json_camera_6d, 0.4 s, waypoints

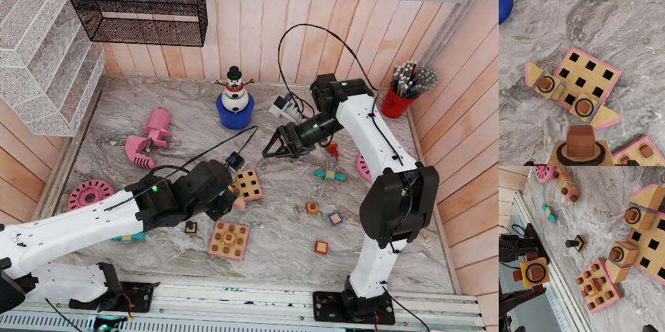R 59 -31 754, -78 45 43, 49 0 87, 69. L -62 56 742, 34 -9 94, 74 64 -20, 53. Camera 853, 2 -50 -86
{"right": {"position": [0.059, -0.031, 0.754], "rotation": [-0.388, -0.895, 0.220, 0.486, 0.004, 0.874], "gripper": 0.069}, "left": {"position": [-0.062, 0.056, 0.742], "rotation": [0.584, -0.759, -0.288, 0.737, 0.645, -0.204], "gripper": 0.053}}

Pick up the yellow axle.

{"right": {"position": [0.041, -0.033, 0.749], "rotation": [-0.375, -0.903, 0.209, 0.443, 0.024, 0.896], "gripper": 0.069}, "left": {"position": [-0.032, 0.010, 0.781], "rotation": [0.634, -0.434, -0.640, 0.407, 0.891, -0.201], "gripper": 0.041}}
